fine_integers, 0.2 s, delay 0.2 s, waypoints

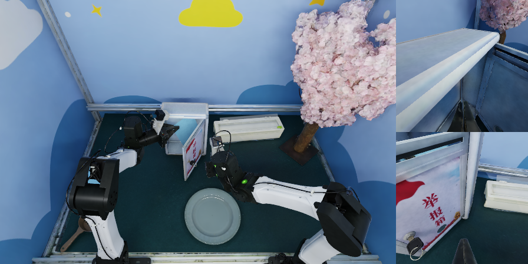R 357 -15 183, 87 25 -43, 28 -96 1, 0. L 475 132 210, 53 -84 -13, -84 -54 2, 1. Camera -125 56 895, 64 -2 -76, -1 -100 1
35663,-1529,18314,-25135,-3699,-15880,0,47478,13154,21006,17386,-9305,15104,125

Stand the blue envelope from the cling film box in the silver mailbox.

33556,1373,20392,-24820,-3387,-16248,0,47440,13105,21142,17396,-9279,15142,0
